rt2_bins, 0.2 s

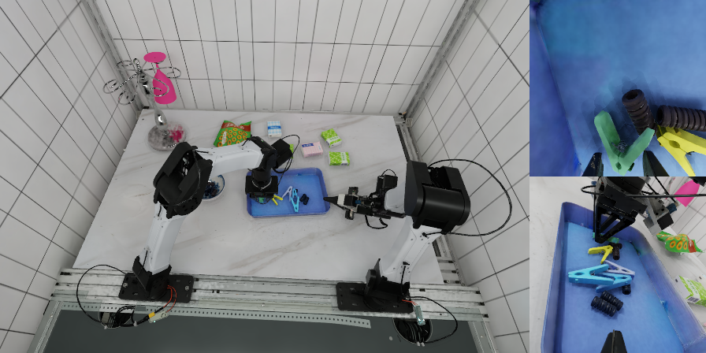R 285 -193 52, 26 95 -18, 88 -15 46, 0. L 298 22 21, -1 1 -100, 4 -100 -1, 30. Camera -176 -15 833, 57 3 -82, 5 -100 -1

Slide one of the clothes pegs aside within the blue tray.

0 128 128 128 128 128 128 255 128 128 128 128 128 128 172
